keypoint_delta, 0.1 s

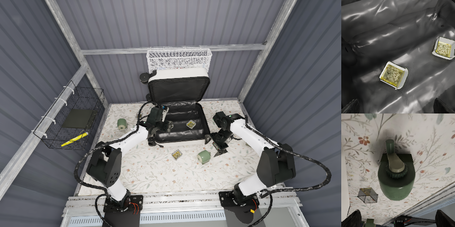R 220 751 364, -32 93 -15, 44 1 -90, 86. L -47 720 536, 33 68 65, 91 -5 -41, 86. Camera 873, -1 76 65, 100 2 0

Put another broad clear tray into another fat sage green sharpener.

R500500500 L532500508518487490518489511
